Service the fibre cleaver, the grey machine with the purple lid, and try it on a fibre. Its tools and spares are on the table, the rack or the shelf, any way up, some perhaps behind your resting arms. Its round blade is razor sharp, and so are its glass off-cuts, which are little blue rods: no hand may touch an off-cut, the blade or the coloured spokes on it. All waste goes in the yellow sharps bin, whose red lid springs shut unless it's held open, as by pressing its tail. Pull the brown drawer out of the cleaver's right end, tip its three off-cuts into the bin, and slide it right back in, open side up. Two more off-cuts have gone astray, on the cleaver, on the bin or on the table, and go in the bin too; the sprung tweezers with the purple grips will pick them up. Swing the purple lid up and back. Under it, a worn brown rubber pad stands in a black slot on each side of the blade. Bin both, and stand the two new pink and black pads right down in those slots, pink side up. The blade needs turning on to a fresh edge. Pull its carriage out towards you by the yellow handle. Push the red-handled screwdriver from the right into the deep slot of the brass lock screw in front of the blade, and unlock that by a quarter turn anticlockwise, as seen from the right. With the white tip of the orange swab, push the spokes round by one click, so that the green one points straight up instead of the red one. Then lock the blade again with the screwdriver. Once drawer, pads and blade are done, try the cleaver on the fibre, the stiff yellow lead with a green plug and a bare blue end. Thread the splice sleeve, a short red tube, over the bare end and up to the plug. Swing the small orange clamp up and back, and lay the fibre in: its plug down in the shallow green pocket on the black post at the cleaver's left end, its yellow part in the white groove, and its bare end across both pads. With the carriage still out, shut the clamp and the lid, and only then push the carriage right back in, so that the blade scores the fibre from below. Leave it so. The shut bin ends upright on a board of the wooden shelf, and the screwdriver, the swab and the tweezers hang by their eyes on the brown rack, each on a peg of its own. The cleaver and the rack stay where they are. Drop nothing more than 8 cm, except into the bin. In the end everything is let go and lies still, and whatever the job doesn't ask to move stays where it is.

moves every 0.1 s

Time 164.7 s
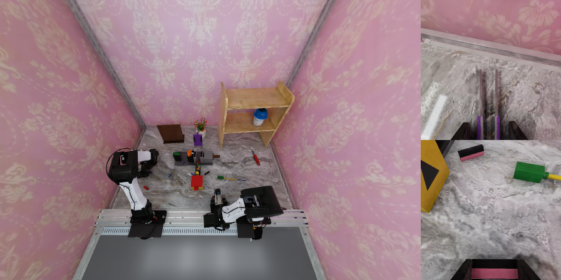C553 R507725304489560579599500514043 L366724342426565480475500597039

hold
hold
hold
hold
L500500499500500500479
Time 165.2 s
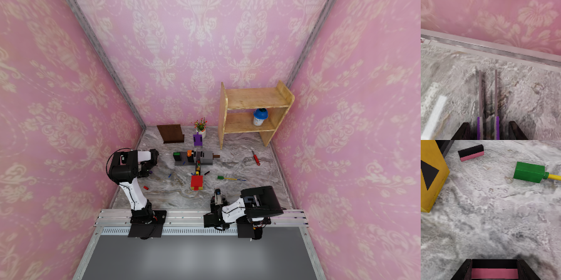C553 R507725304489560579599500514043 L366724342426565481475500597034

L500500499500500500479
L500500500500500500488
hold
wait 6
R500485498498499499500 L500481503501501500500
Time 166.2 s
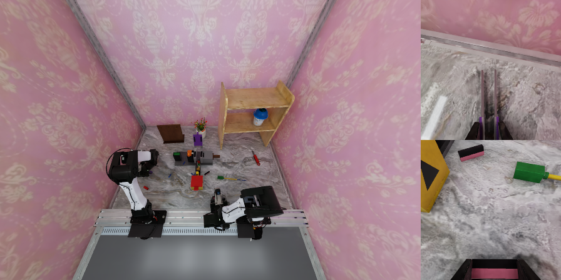C553 R507724304489561579599500514043 L366724341426564480475501597018

R499471496496498497500 L500462505
R497465496490495497500 L508457503499509497500
R499468497484493494500 L517459501497516494500
R507485501480492490500 L522475497494522494500
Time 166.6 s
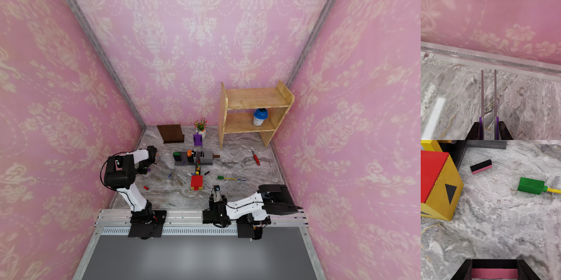C553 R505714304486567573599503515043 L367713343425565487483500598018

R508498501478490488500 L524491496492524493500
R508506501477490488500 L522500495491524493500
R505507500476489489500 L520499498493524493500
R501505500476489491500 L520497501494524493500
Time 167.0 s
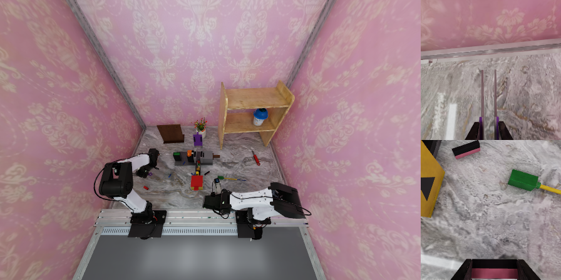C553 R509715308494583556598495518043 L373712339427568496506512599018

R499504499476489492500 L521496502495525493500
R498503497475489493500 L522496503495525493500
R497504496474488493500 L524496503495526492500
R498504494472488493500 L525496505495527492500
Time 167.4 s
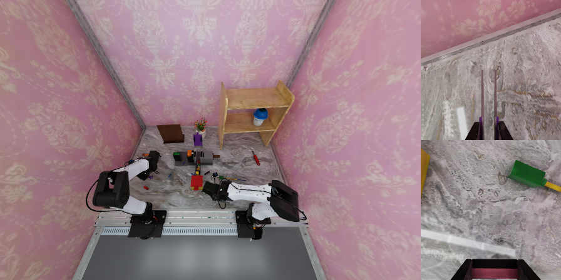C553 R511715310500594535597492523043 L378711337431572508530518594018

R498503493472487493500 L525496505495527492500
R499503492471487493500 L526497504495528491500
R500502492471487494500 L526497504495528491500
R501502491471488494500 L527497504495528491500
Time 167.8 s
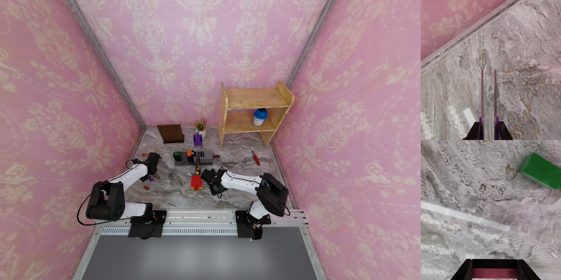C553 R511716312506599509594491532043 L384710336439577519553522582018

R502500491471489494500 L527496504494528491500
R502499491471489494500 L528497503494528491500
R503498491470490494500 L528497502494528491500
R505501490470490493500 L529498500493529491500
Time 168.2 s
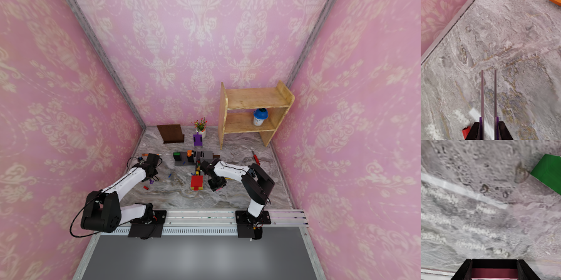C553 R511717314514598484591494540043 L390709336450582527573524564018

R506504489470490493500 L529498499493529491500
R505512487477492496500 L529498499493529491500
R504517486484495498500 L529497498493529491500
R503515486491497500500 L530497499494529490500
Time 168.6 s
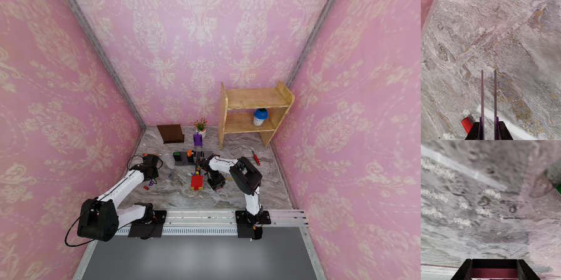C553 R512721314521592468588497547043 L396708334462588530588524540018

R501514489494498501500 L531496499494529490500
R501510490495499502500 L532495500495529490500
R500507491496499502500 L532493501495529490500
R500505492496500501500 L532491502496529489500
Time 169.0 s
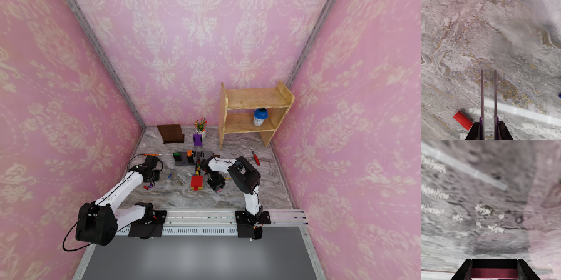C553 R512723313521592467588497548043 L402709331476593527597521514018

R500503492496500501500 L532488504497529489500
R500503491496500501500 L533487505498530488500
R500502491496500501500 L533486505498530488500
R501502492496500501500 L534486504497530488500
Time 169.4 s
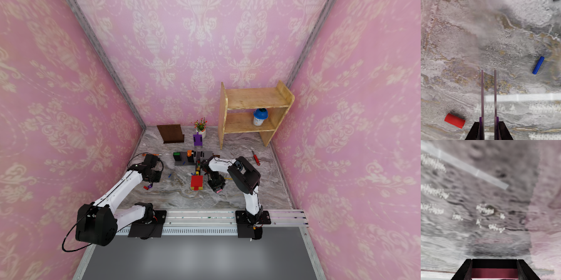C553 R512724312520592465588499547043 L408708330490596524598514487018

R501501495 L533487503497529488500
R500501497 L533490503496529489500
L534493502496529488500
L528499504499522490500
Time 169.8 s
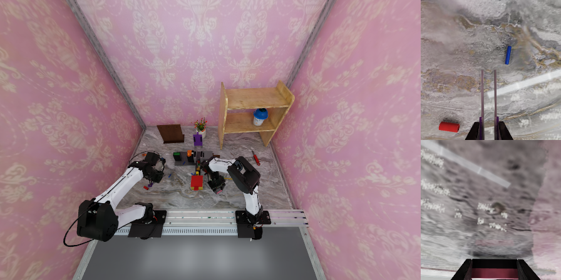C553 R512724311519591464588501547043 L414707329501599517593506463018

L522501506501515491500
L517503507503509493500
L514505508504506494500
L513506508504504494500
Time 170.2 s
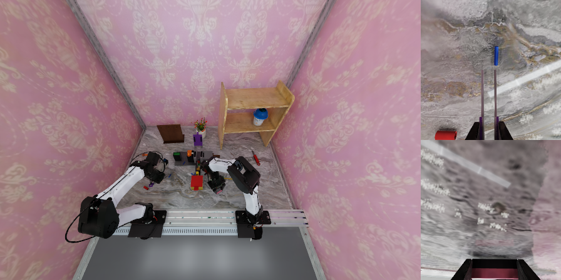C553 R512724311519591463588501548043 L415709328504599515589503455018

L513506509504503494500
L513506510505503494500
L513504510505502494500
L512501508505502494500
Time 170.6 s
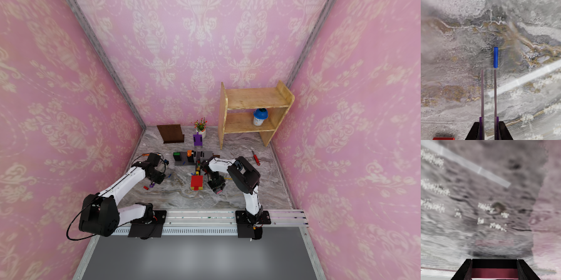C553 R512724311519591463588501548043 L416712329504599515589503455018

L512498509504502494500
L512497508504502494500
L512497507504502494500
L512496507504502494500
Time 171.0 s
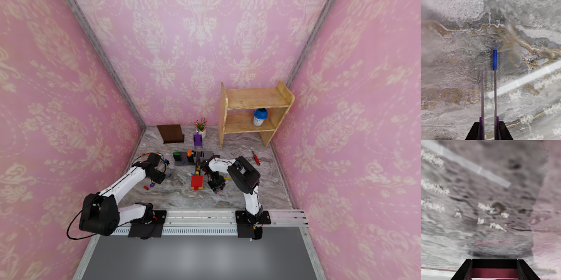C553 R512724311519591463588501548043 L417712329506599515589502454018

L510497506504502495500
L507497504503501496500
L504498503502501498500
L501498501
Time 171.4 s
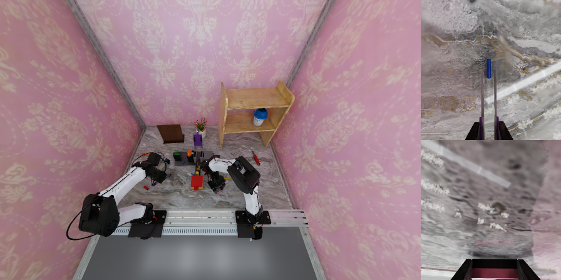C553 R512724311519591463588501548043 L419712331510598518588500453018

hold
hold
hold
hold
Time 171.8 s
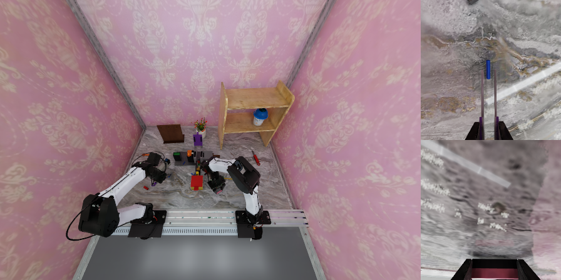C553 R512724311519591463588501548043 L419711331510598518588500453018

hold
R501500500500500499518 L499506500
R501500500500500499518 L500510502501500501500
R500485500500500500512 L500512502
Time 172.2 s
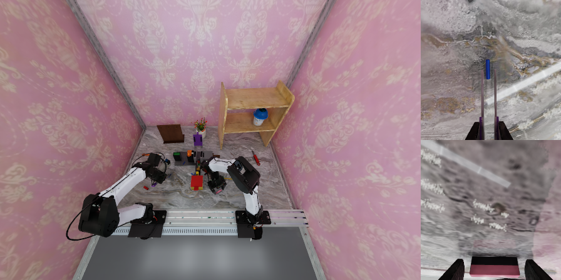C553 R512724311520591463588500548060 L419713330510598518588500453018

R499469501 L500510502
R497460503501501501500 L499508503
R489451508505506504500 L499508503500499501500
R486447509508510506500 L499508501
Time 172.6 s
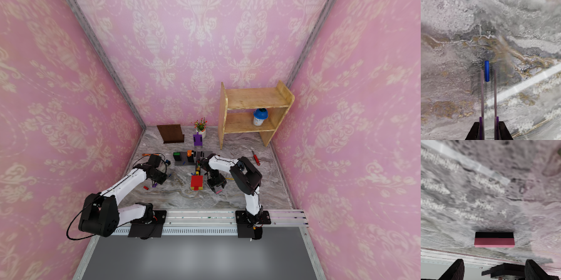C553 R511716312519591463589500546060 L419715330510598519588500452018

R489457506507510505500 L499507501
R485469500508513508493 L499505501
R480480495509515511493 L499504501
R476481495511518514490 L498503501
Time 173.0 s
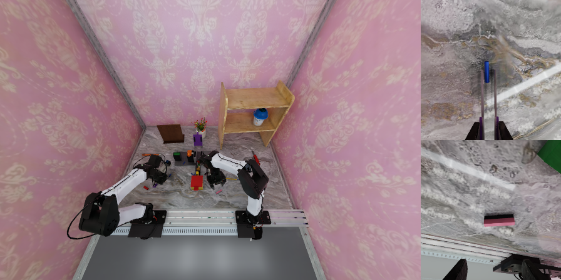C553 R509708312511594468593501535053 L419716330510598519588500452018

R472481497513519516494 L498503501
R470480500513521517491 L498503500
R469481502513521517494 L499502500
R468481502514522517491
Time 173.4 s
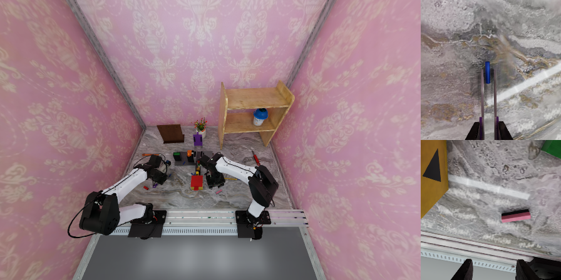C553 R503704310497598479598507519042 L419716331510598519588501452018

R467480503515523518494
R466479503516524519492
R465479506516525520494
R465479508517526520491
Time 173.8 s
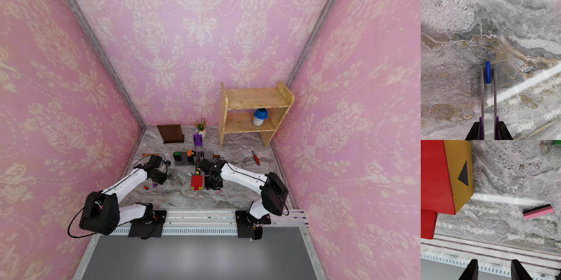C553 R497701308483598492598518501032 L419716331509598519588501453018

R465479509517526520494
R464479510518526520492
R464478511518527521494
R464478512518527521491
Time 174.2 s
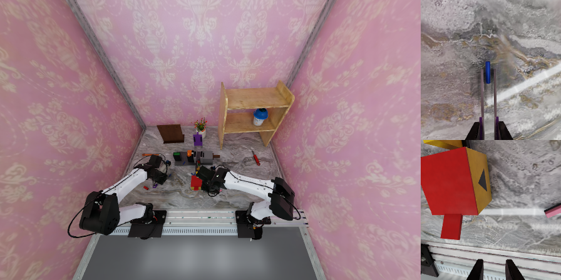C553 R491699307473596510595528484021 L419716330509598519588501453018

R465478513518528522494
R465477513518528523491
R466476513519528524494
R466476513519528524494
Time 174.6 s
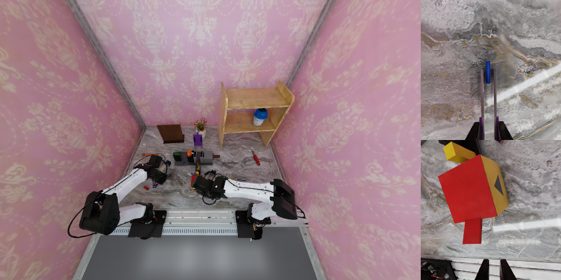C553 R484699306468590530586541470011 L419717330509598519588501453018

R467476513518528524500
R473478514514523521500
R479486514511517517500
R484491512508512513500
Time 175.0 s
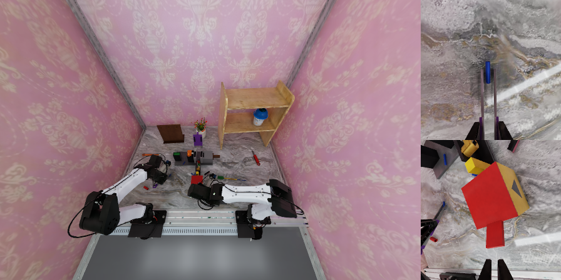C553 R479698308465581546574554461008 L419717330509598519588501453018

R485494508507508511500
R485495505506506510500
R485495505505505510500
R485495505505505510500
